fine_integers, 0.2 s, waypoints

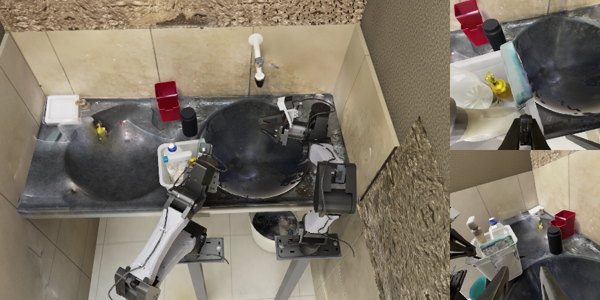R 325 -49 250, 26 97 -2, 93 -26 -25, 34. L 194 139 194, 78 -10 -62, -18 -98 -6, 12. Camera -437 95 1290, 54 -2 -84, -4 -100 0
32470,-4859,24991,-15012,-8709,-12046,3434,19429,13908,19389,27945,-2935,13548,1157

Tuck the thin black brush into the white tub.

32467,-4856,24982,-15010,-8713,-12050,3438,19322,13702,18900,27887,-3227,13354,480
